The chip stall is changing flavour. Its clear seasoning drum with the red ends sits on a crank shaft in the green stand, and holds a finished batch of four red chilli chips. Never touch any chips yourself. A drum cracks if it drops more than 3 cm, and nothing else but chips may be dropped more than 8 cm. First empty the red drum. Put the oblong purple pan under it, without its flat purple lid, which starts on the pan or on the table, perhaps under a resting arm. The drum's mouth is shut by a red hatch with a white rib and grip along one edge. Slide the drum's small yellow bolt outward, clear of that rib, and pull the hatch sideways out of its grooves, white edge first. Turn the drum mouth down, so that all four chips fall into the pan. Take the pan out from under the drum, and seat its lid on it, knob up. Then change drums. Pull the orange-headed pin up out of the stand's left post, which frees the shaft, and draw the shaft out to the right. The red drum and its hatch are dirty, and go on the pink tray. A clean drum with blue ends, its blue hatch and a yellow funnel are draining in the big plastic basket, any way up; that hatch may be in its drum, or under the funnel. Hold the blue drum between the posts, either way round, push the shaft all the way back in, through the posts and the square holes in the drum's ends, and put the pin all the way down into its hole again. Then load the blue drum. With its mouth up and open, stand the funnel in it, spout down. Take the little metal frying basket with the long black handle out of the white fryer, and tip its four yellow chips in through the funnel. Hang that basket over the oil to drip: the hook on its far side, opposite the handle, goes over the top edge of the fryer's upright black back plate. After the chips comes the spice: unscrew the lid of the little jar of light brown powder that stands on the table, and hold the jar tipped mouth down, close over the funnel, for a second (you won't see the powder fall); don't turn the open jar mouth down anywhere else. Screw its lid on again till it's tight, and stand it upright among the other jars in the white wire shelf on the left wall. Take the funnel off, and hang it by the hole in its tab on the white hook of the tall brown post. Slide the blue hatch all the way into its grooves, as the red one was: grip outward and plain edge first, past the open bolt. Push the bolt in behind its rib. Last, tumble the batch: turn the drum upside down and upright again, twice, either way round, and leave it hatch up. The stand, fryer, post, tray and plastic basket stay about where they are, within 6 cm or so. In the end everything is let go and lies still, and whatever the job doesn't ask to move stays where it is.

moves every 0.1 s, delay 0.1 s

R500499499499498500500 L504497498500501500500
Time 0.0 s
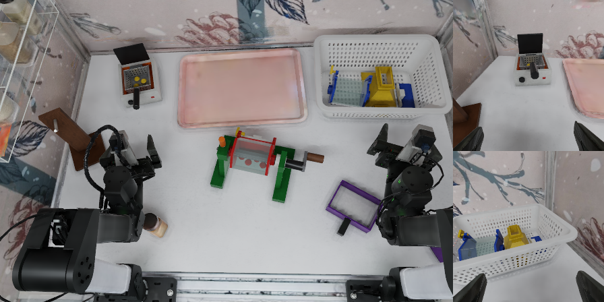C566 R595691340532510594594506467094 L422699345483523596599503516094

R500498499498496499500 L509494496499502501500
R500496496495492498500 L519486491499505501493
R498495494492488497500 L529479486498507502493
R496499495492489497500 L523484487498505502500
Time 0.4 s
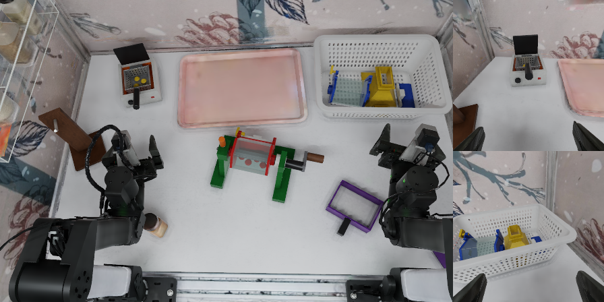C566 R597689339530511595595506469094 L426696343487522597599503512089

R493505495488486496500 L522490485495504503493
R492510496485483496500 L523497483491504504493
R494505496487484496500 L525494483492505504500
R492498498488482496500 L527489484493505504493
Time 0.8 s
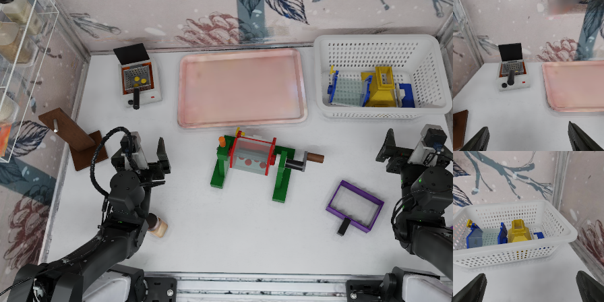C566 R597688336520518596598501479094 L436689338496522597600504503081

R489500497487481496500 L528490486493504504493
R490500496487481496500 L530489486493504504500
R490500494487480496500 L531491484493503504495
R489500493487480497500 L530492483493502503495
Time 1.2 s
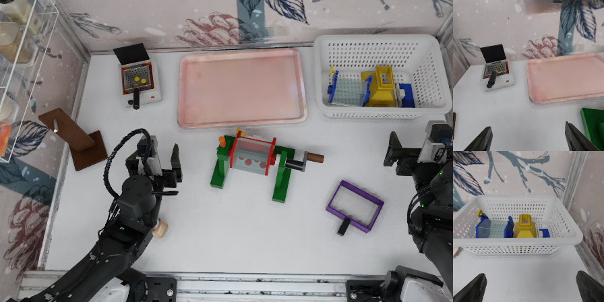C566 R597686335507527596600497493094 L448686333505526596599508493074

R489499493487480497500 L529493483494502502500
R488497492488480497500 L528496482495501502500
R489496491488479497500 L529498482495500501500
R490496490489480497500 L530498482496500501500
